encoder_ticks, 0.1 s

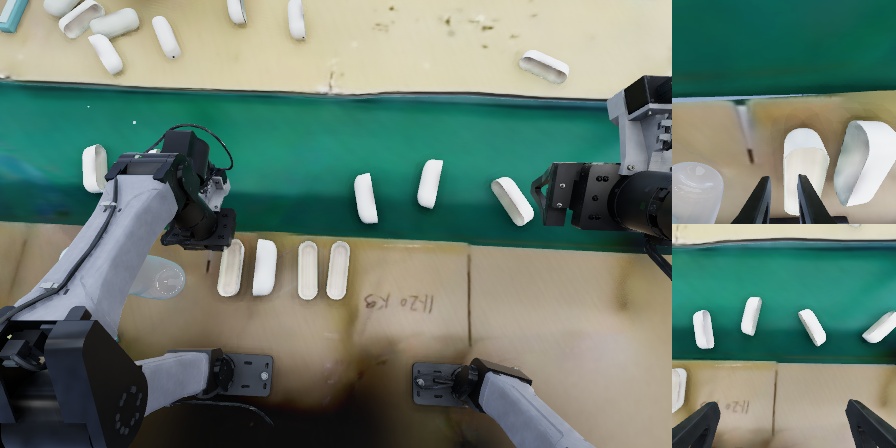R joints -13 75 98 -84 -6 -12, 272 -272 303, 48 1 -88, 1 -100 0, 92. L joints 3 90 60 -67 2 4, 232 241 64, -12 -3 -99, -1 -100 3, 21. Camera 103 16 702, 27 1 -96, 5 -100 0
1903,2905,3164,1091,1980,1909,92,2083,3071,2732,1290,2070,2090,21

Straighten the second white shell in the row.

1903,2905,3164,1091,1980,1909,92,2090,3015,2735,1240,2123,2099,22
